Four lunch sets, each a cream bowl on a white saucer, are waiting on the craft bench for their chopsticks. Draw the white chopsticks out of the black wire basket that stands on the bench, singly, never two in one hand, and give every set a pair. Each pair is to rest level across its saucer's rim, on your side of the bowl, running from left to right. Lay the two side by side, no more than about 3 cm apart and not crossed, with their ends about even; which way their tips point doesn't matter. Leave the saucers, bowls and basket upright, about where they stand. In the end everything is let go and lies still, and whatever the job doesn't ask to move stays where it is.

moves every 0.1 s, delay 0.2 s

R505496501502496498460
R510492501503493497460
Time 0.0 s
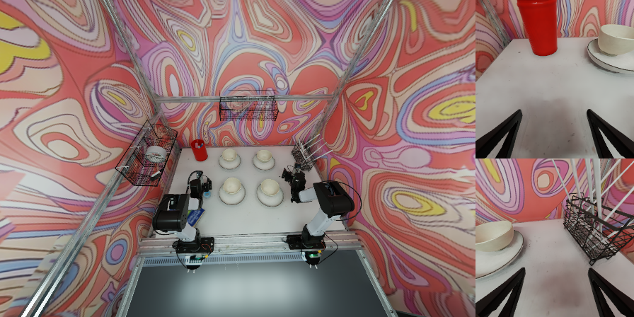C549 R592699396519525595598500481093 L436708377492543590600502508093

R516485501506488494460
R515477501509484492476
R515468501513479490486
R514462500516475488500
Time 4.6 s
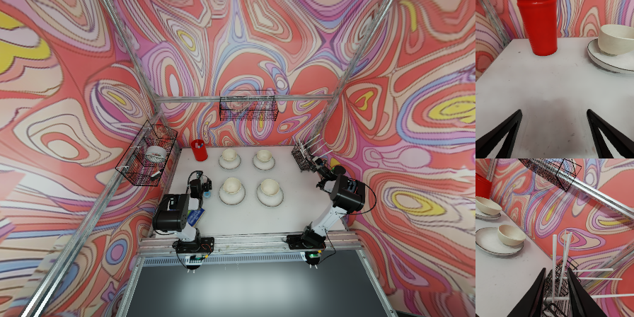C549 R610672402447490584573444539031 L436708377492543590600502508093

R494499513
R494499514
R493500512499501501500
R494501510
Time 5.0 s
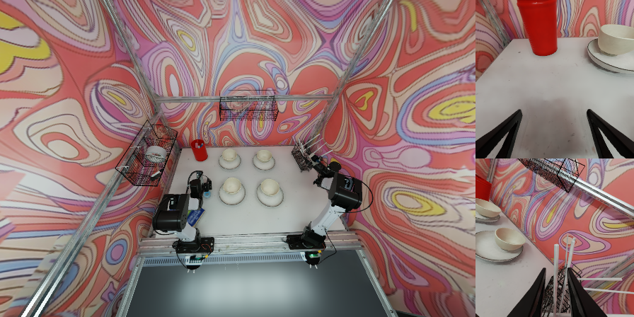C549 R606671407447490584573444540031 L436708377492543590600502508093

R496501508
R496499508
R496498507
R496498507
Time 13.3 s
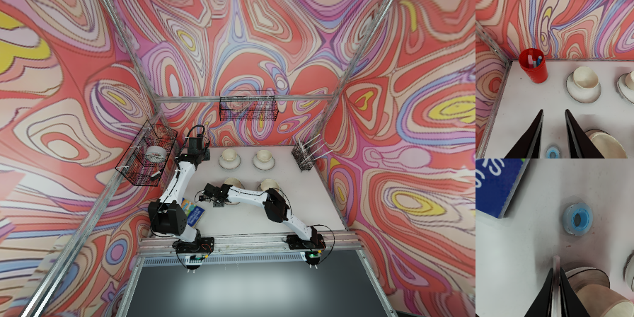C549 R464715344473590534498464593023 L446656394497562579600498505030

hold
hold
R500497500
R500494500
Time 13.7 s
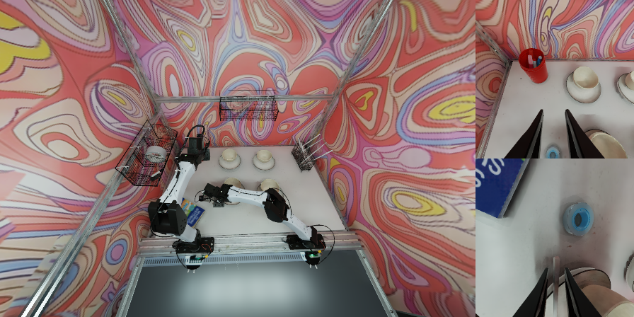C549 R464715344473590533498465594024 L446656394497562579600498505030

R500483499
R500472497
R503460499500503501500
R508454501500505500500
R521450507500512500500
R531446512501518501500
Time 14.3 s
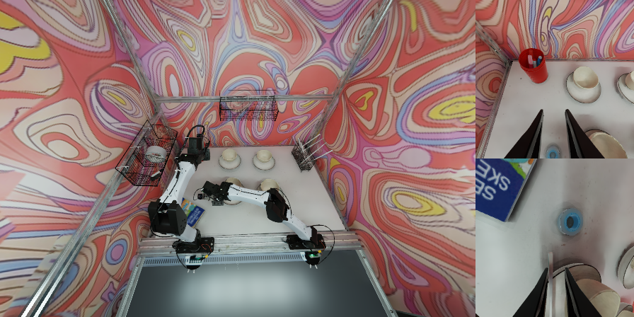C549 R463707344472590534499464593024 L446656394497562579600498505030

R545449519502525502500
R553442524504530504500
R557439525507532507500
R559443524508532507500
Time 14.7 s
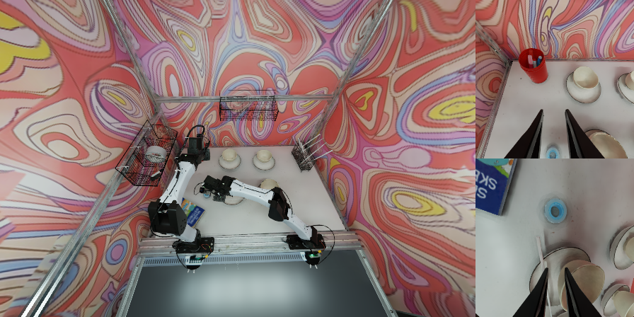C549 R471698349479590538515465592024 L446656394497562579600498505030

R563455523508532507500
R563462524509532507500
R566467524510532509500
R564466526513532511500
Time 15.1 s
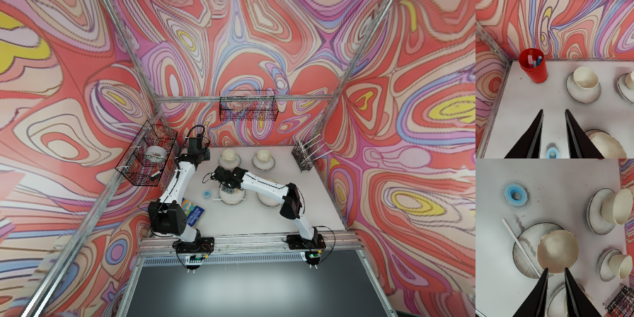C549 R486687356487588546540462583024 L446656394497562579600498505030

R564465526514531513500
R562464528516531514500
R563466528517530515500
R564468527517530515500
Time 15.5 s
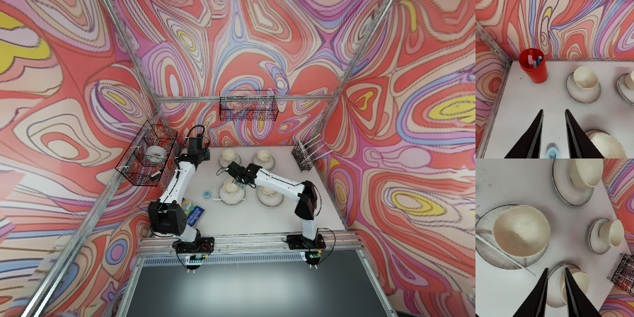C549 R509682365499583555567460562024 L446656394497562579600498505030

R565469525518529515500
R565468525518528515500
R565469523519528514500
R565469522519528514500
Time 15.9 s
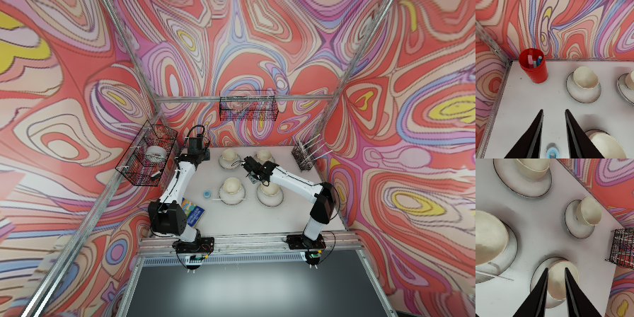C549 R527678372506578562583461539024 L446656394497562579600498505030

R564471519520527514500
R565472517520527514500
R564472515521527513500
R563471514521527513500
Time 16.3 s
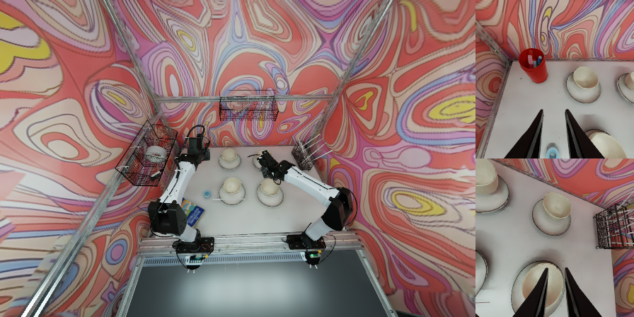C549 R551674380518570569595469507024 L446656394497562579600498505030

R563472512522526513500
R563473511522526512500
R562474510522526512500
R561473510523526512500
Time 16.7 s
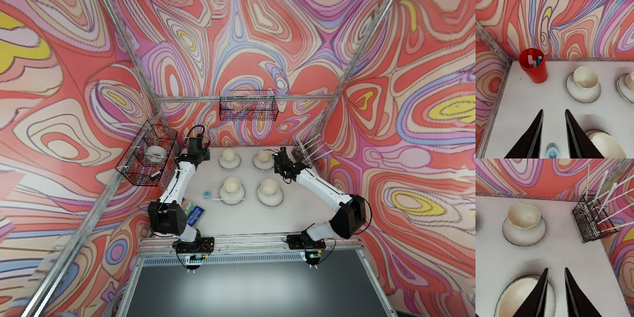C549 R572670384530563572595480478024 L446656394497562579600498505030

R560475510523526511500
R561475509523526511500
R560475510524525511500
R560476510524525510500
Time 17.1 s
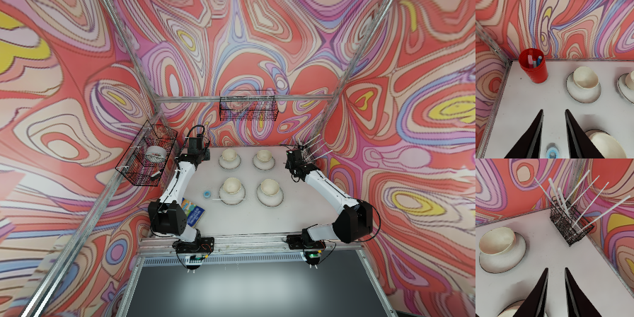C549 R592668389543556571587494452024 L446656394497562579600498505030

R557477511524523509500
R554479512523522509500
R552485513521520508500
R550489513520518508500
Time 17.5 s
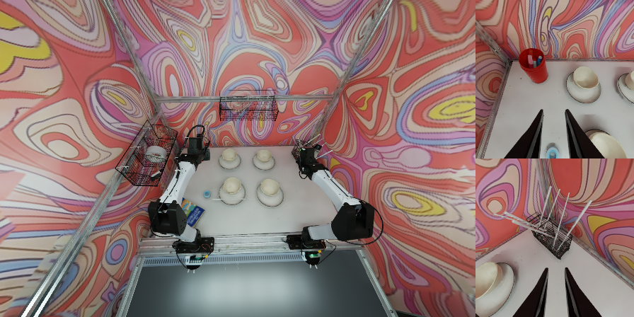C549 R612663393556548568572512432024 L446656394497562579600498505030

R546488514519515506500
R543486515519513506500
R537486516518510504500
R533484517517508503500
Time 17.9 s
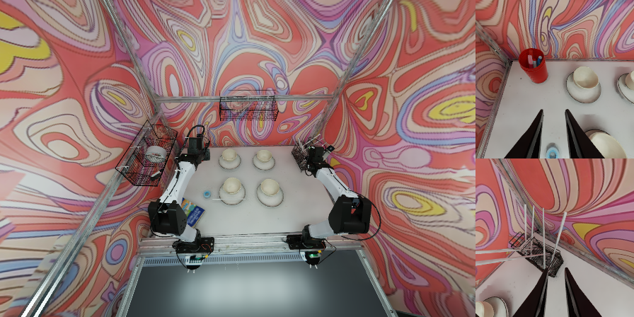C549 R629666396565545561558524422024 L446656394497562579600498505030

R526481518516506502500
R522480518514504501500
R513479514512502500500
R507479509511501500500
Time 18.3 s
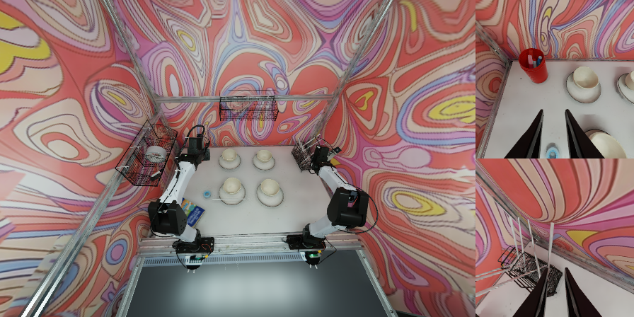C549 R638668400568543559551531420024 L446656394497562579600498505030

R502478506509501499500
R501478505509501499500
R501479504508501499500
R501480504508501499500
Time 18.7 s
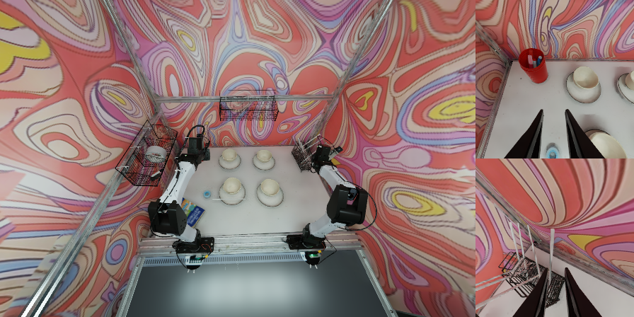C549 R640668401568542560550533420024 L446656394497562579600498505030

R501480504508501499500
R501480503507501499500
R501481503507501499500
R501481503507501499500
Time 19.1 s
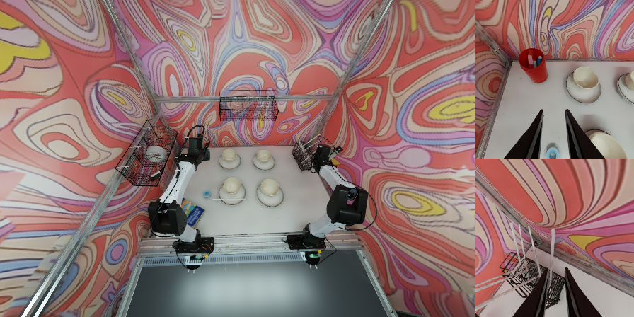C549 R640668401568542561551533420024 L446656394497562579600498505030

R501481503507501499500
R501481503507501499500
R501481503507501499500
R501481503507501499500
R501482502507501499500
R501485501505501500500
R500489500503501500500
R500491499
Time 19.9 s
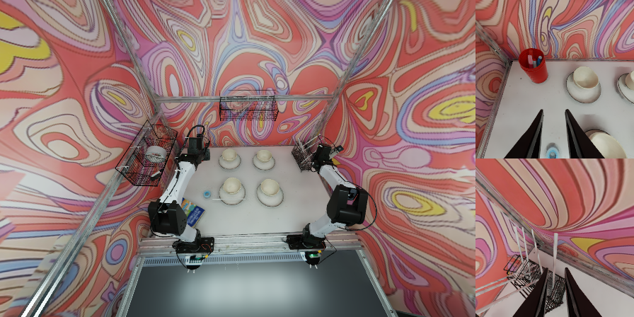C549 R640666402568539562550536422024 L446656394497562579600498505030

R500494498
R500496497
R500496497
R500496497
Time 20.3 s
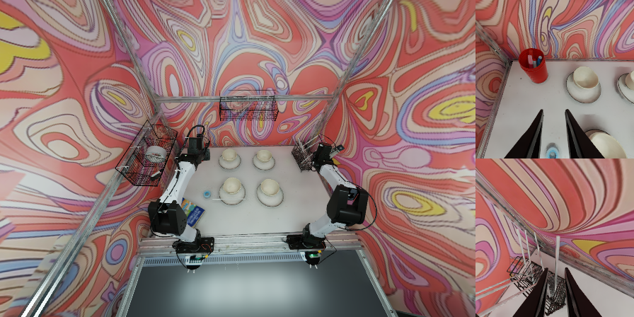C549 R640664403568538562550538422024 L446656394497562579600498505030

R500496497
R500496497
R500496497
R500496497
R500497497
R501497497
R501498498
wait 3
